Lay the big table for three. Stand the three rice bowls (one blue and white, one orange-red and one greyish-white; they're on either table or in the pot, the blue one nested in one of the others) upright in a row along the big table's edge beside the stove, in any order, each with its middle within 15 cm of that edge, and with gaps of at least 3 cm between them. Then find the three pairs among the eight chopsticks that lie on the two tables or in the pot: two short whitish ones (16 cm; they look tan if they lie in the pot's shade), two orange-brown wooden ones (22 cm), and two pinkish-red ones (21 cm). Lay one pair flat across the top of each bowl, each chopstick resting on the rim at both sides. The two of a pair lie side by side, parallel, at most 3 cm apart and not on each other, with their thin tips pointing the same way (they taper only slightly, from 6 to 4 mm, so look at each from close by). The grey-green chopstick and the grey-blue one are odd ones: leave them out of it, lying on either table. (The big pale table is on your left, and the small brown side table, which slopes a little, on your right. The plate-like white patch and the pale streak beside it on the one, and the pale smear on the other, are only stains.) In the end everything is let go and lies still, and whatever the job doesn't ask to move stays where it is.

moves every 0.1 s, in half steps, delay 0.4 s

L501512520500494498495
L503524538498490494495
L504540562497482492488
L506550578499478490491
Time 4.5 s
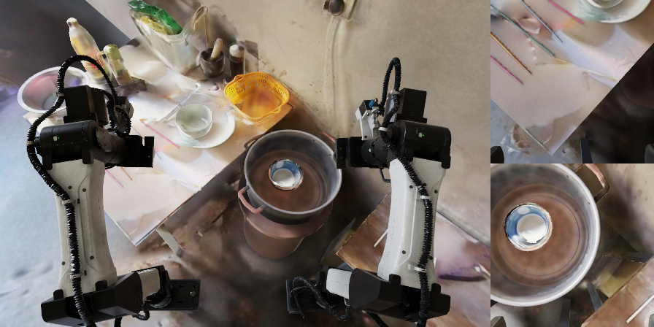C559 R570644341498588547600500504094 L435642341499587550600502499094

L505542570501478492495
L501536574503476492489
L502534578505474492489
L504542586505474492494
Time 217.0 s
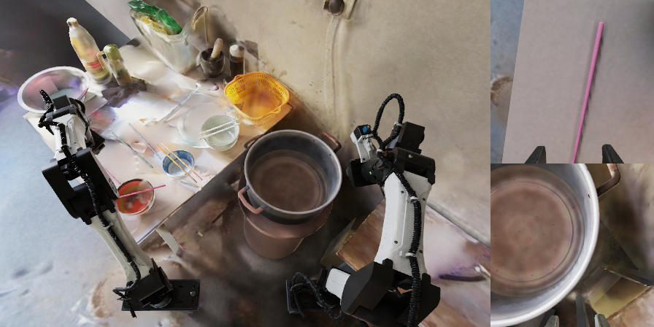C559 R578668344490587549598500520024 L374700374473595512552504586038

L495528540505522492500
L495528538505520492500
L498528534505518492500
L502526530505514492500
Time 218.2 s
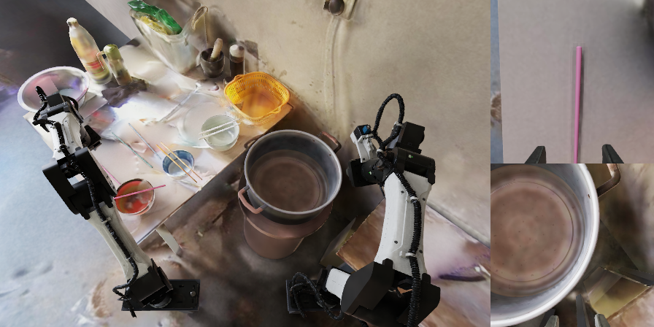C559 R578668344490587549598500520024 L370702379477596516563502578038

L502522528508508493500
L502522528508508493500
L504520522506506494500
L502514522506506496500
L500512522506506496500
L500512522506506496500
L501512520506506496500
L501514518506504496500
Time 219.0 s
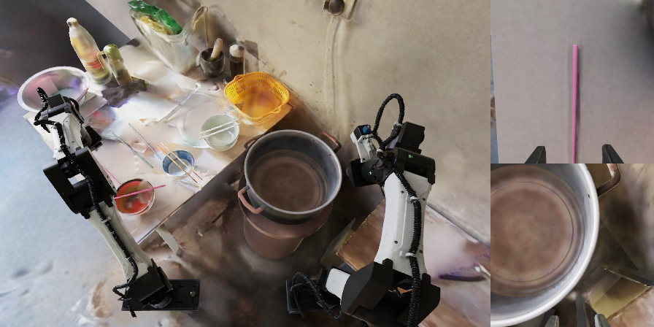C559 R578668344490587549598500520024 L370703379479596516564501577038

L501514518506504496500
L501514516504504496500
L501516516504504496500
L501514516504504496500
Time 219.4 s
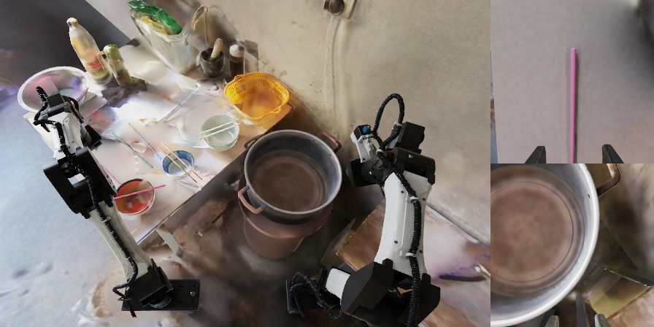C559 R578667344490587549598500520024 L370703380478596517564501577038

L501514516504504496500
L501514516504504496500
L501514518506504496500
L501514518506504496500
L505516514506504496500
L511518509506504496500
L514520505506504494500
L517514507510506495500
L511496517516506499500
L510482521520504501500
L506466526522504504500
L504458526525504506500
L502460526522504504500
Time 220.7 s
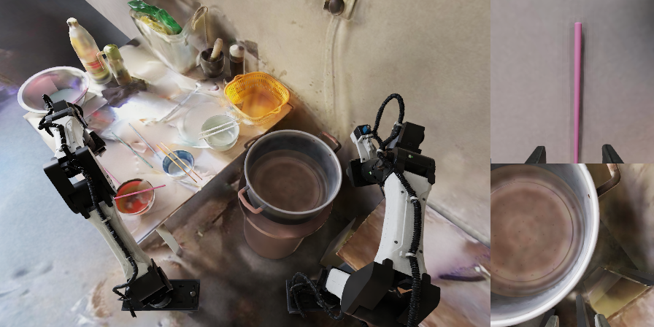C559 R578667344490587549598500520024 L373710376483598512564502576038

L504468524520504505500
L506474524518504503500
L505476520518504503500
L504476526518504503500
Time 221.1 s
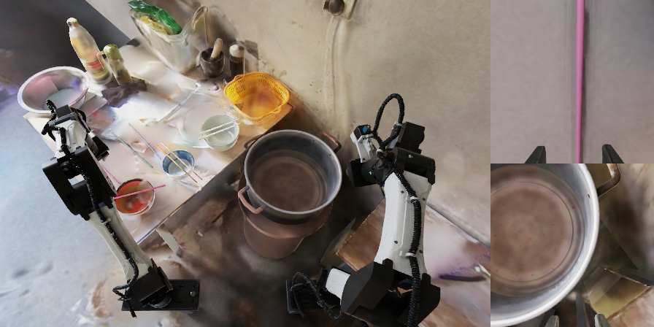C559 R578667344490587549598500520024 L375712374484598512565501576038

L502476528518504503500
L500476530516504503500
L500480528516504503500
L502486528514504501500
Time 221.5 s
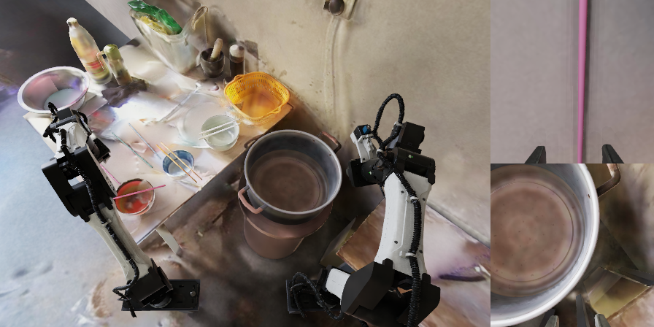C559 R578667344490587549598500520024 L376713373485598512565501576038

L502490526514504501500
L502494526512504499500
L502500524512504499500
L504502524510504499500
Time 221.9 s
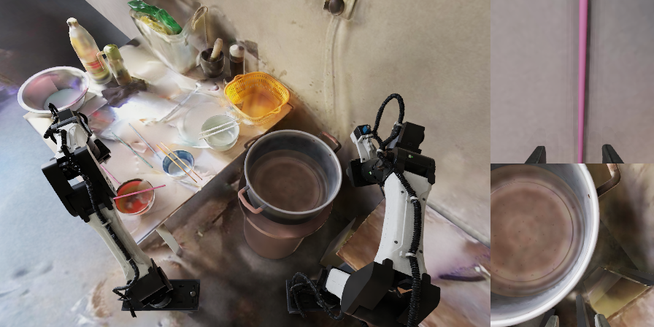C559 R578667344490587549598500520024 L376713373485598512565501576038

L504508524510504497500
L504514522508504497500
L506518522508504497500
L505524520506504496500
L505528520506504496500
L507532518504504496500
L507538518504504494500
L507544516502504494500
L509544515502504494500
L509542515502504494500
L509540515504504494500
L507540516504504494500
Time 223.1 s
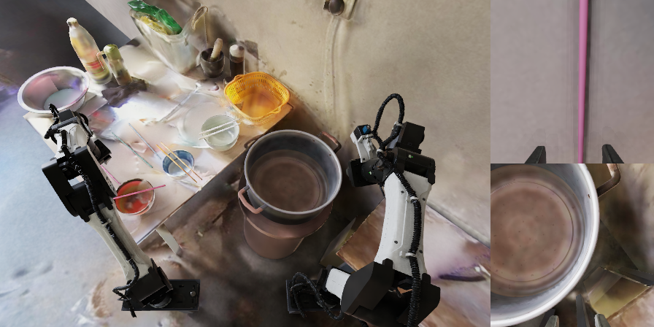C559 R578667344490587549598500520024 L376715372485598511565501576038

L509542515502502494500
L509544513502504494500
L509544515502504494500
L509542515504502494500
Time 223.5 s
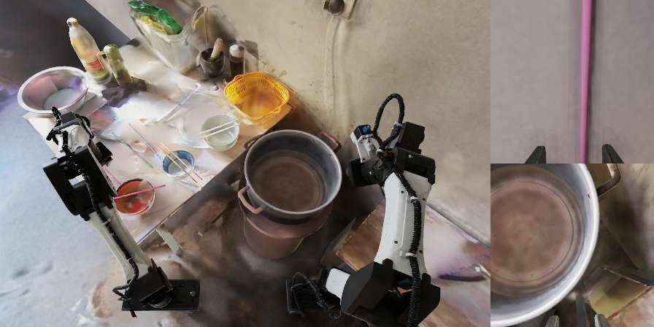C559 R578667344490587549598500520024 L377717372486599510565502576038

L500500500500500500500
hold
L502500500
L502498504
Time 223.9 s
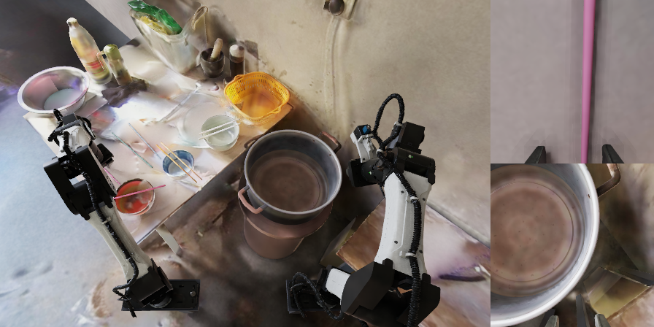C559 R578667344490587549598500520024 L377719371487599508565502576038

L502496502
L502496502
L502502502
L504508500500500498500
L504512500
L504516498498500496500
L504516498498500496462
L504514500498500496462
L504514500498500496486
L504514500
L504514500
L504514500
L504514500
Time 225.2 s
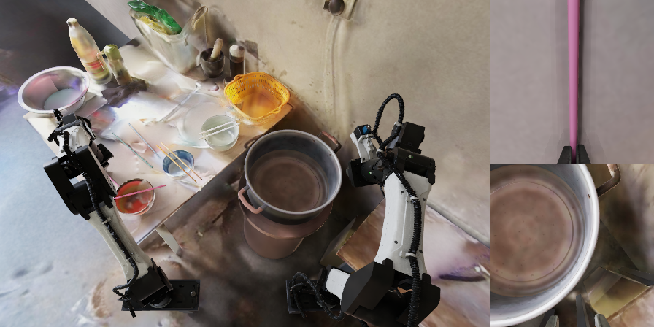C559 R578667344490587549598500520024 L377719371487599508565502576004

L504514500
L504514500
L504514500
L504514498
L504514498
L504514498
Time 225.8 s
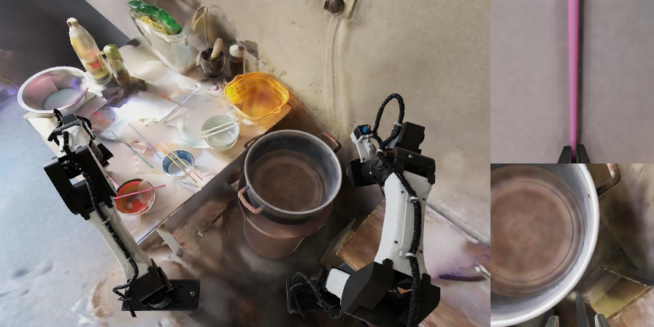C559 R578667344490587549598500520024 L377719371487599508565502576004

L504512498
L504490496
L504466496
L504430496
L504394496
L504360498502504502498
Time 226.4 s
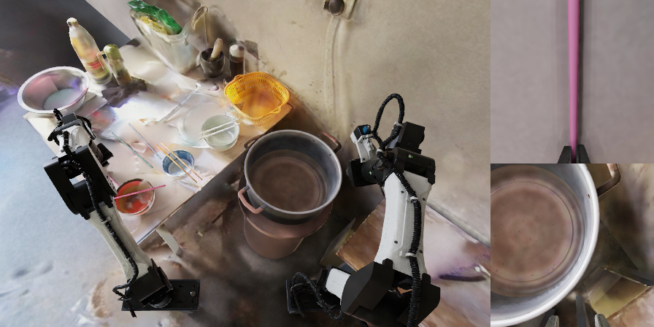C559 R578667344490587549598500520024 L377719372487599508565502576004

L509340491502508502498
L520368476500524502498
L532398466498540500497
L541432457498552500497
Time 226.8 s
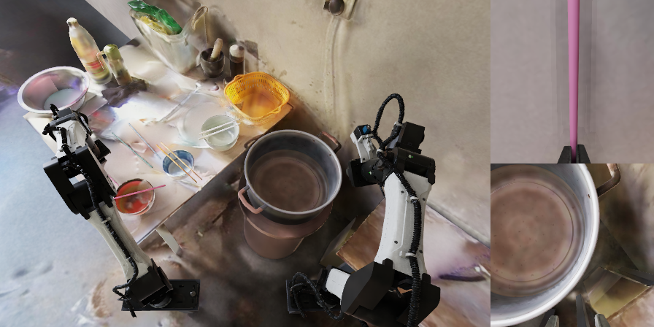C559 R578667344490587549598500520024 L377712372489599505565503576004

L541438463502558502497
L538434469508560503497
L533430482513562507497
L531434486517564507497
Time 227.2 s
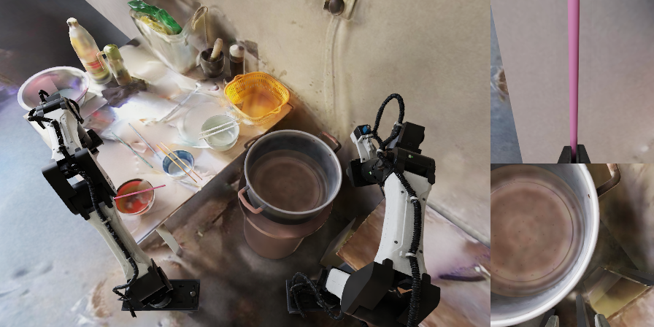C559 R578667344490587549598500520024 L377700371489599505569504572004

L529438490519564509497
L528440494521564509497
L526440498523564508497
L526442500523566510497
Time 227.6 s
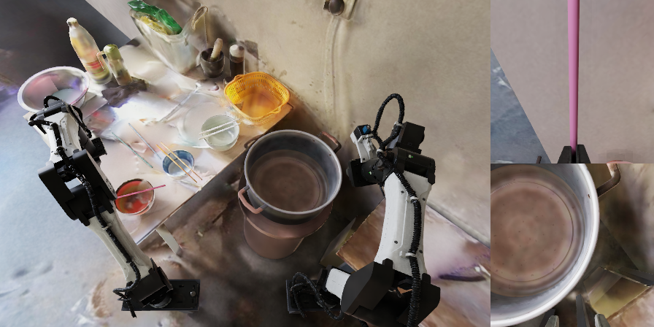C559 R578667344490587549598500520024 L384699362495600499587504549004

L528444498523566510498
L528444498523566508497
L528444498523566508498
L530446498523566508498
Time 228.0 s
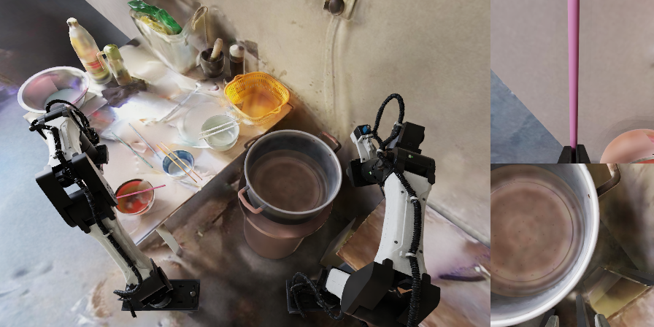C559 R578667344490587549598500520024 L389697357498600499596502527004

L532450496523566508498
L532450496525564508498
L532452496525564508498
L532452496525566508498
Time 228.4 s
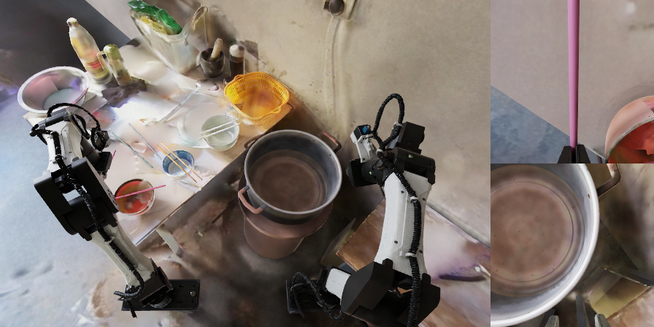C559 R578667344490587549598500520024 L393696353500600501600501500004

L532454496525566508498
L534458496525566508498
L536460495525566508498
L536464495525566508498
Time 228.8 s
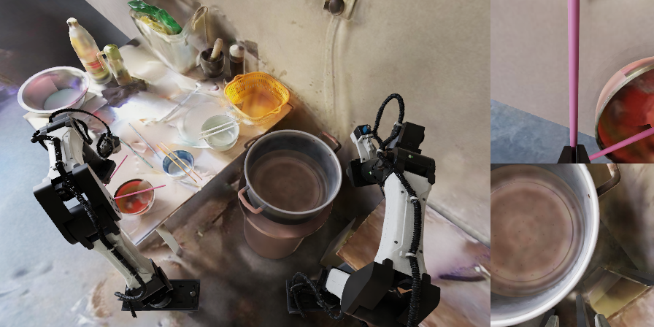C559 R578667344490587549598500520024 L398695348502600502595499470004

L538468497525568508498
L538472497525568508498
L540474497525568508498
L538474497527564508498
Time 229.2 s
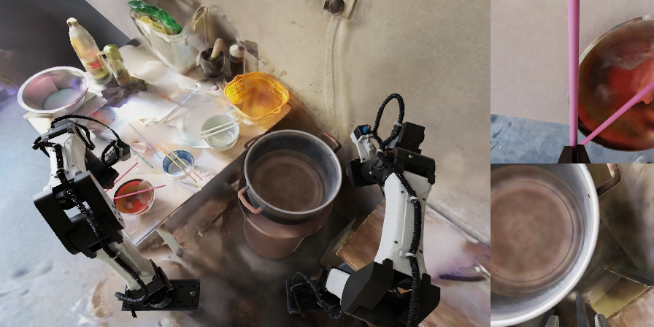C559 R578667344490587549598500520024 L402694343504600504584499445004

L534472500527560508498
L528472504525552508498
L525474510525544506498
L523478510523538506498
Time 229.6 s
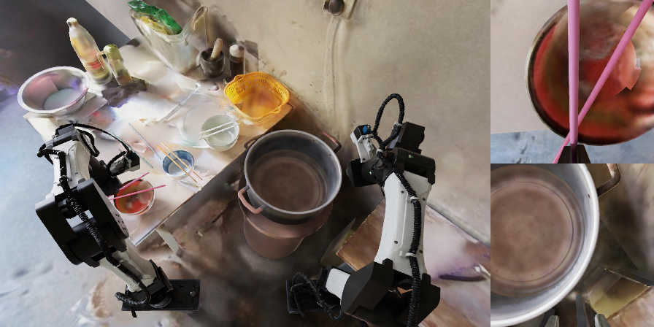C559 R578667344490587549598500520024 L406695339506600504565500424004

L523480508523536506498
L523480508523534506498
L523478508523534506498
L519476513523526506498
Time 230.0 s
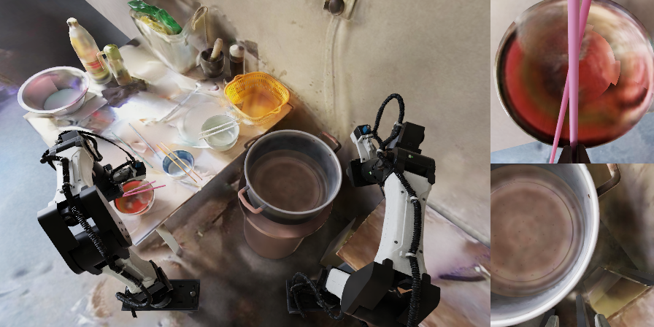C559 R578667344490587549598500520024 L409696336507600506548502413004

L517474517520520505498
L513472519520514505498
L513472517520512505498
L511472517520510505498
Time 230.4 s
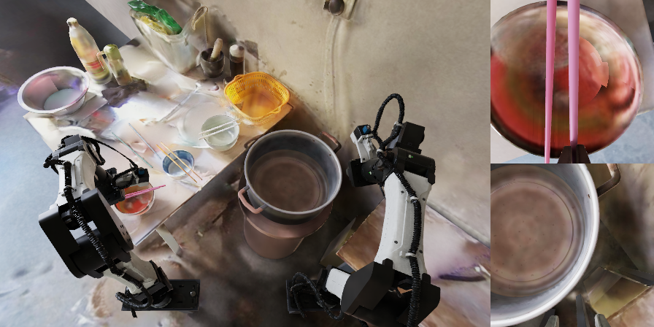C559 R578667344490587549598500520024 L411697334508600506539503408004

L511472517520510505498
L511472515518510505498
L513472515518510505498
L513472515518510505498
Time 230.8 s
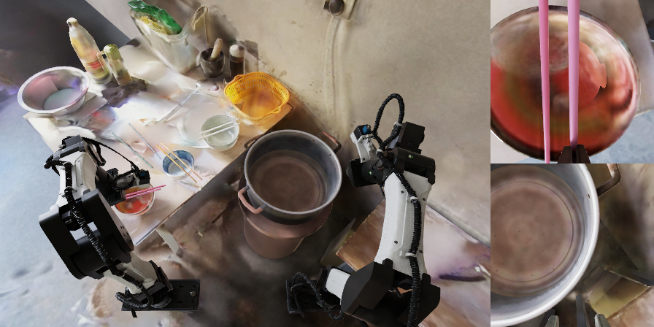C559 R578667344490587549598500520024 L411697334508599507535503406004

L511472515518510505498
L513472515518510505498
L513472515518508505498
L511472515518508505498
L511472515518508505498
L513472515518508505498
L513472515518508505498
L511472515518508505498
L511472515518508505498
L511472515518508505498
L511472515518508505498
L511472515518508505498
L511474513516508505498
L507482510512506503498
L504492506506504502498
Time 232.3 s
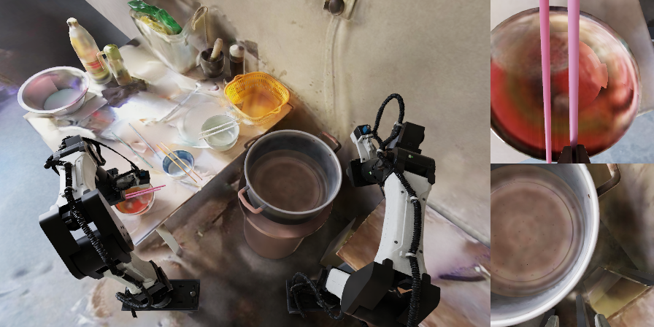C559 R578667344490587549598500520024 L411697334508599507534504406004

L502498504
hold
hold
L504504504
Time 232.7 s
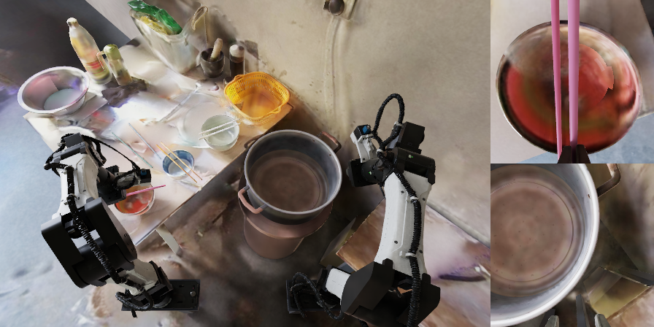C559 R578667344490587549598500520024 L413694336506599514531511406004

L508508503500500498498
L508508503
L508510505
L510514505498498498498
L510514503
L506516502496498496498
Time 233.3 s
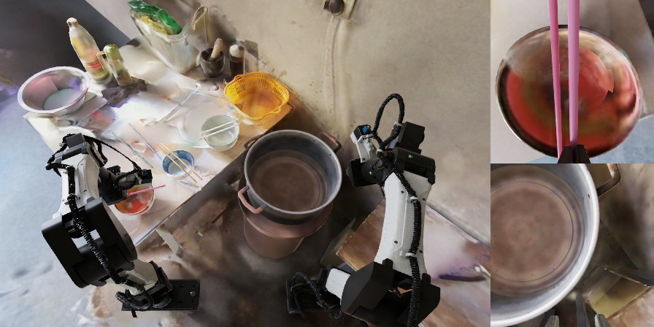C559 R578667344490587549598500520024 L413694336507599514530511405004

L504520502494496494498
L504520500494494494498
L504526500492494495498
L504530498489494493498
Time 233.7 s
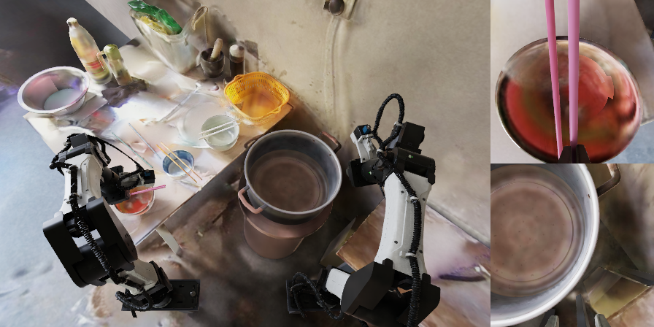C559 R578667344490587549598500520024 L415695337507599514528511405004

L504534498487496493498
L504536496487494493498
L504534496487494493498
L504534496487494493498
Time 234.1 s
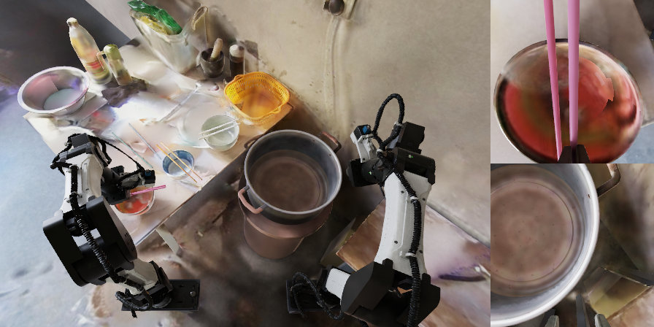C559 R578667344490587549598500520024 L415696337508599513528510405004

L504534494487494493498
L504534494487494493498
L505534492487494493498
L505534492485494493498
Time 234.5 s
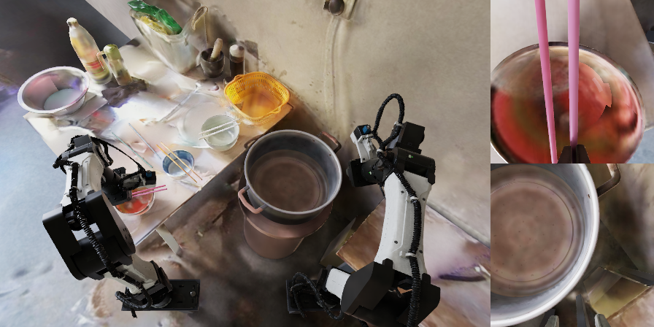C559 R578667344490587549598500520024 L416699337510599509528506404004

L505534492485494493498
L505534490485494493498
L500500500500500500498
hold
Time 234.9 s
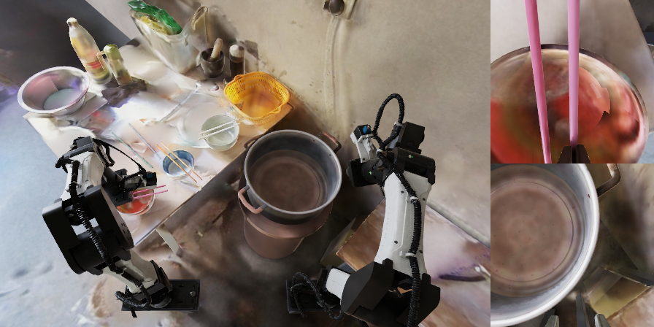C559 R578667344490587549598500520024 L416702336512599507528503404004

L500500500
hold
L500500500500500500514
L500500500500500500513
L500500500500500500510
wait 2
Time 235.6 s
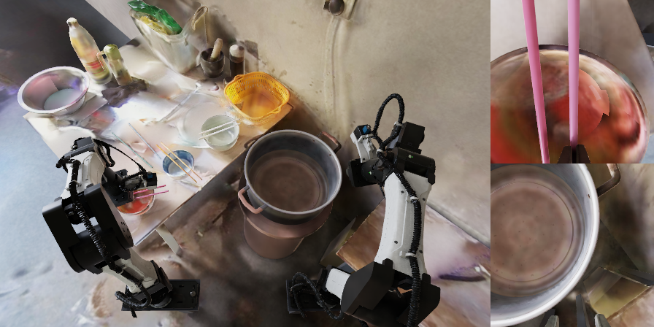C559 R578667344490587549598500520024 L416702336512599506528502404005

hold
L498484500504500504500
L498468504510500505500
L496452504517500509500
L496444504519500511500
L502422496517500509500
L505406488512500505500
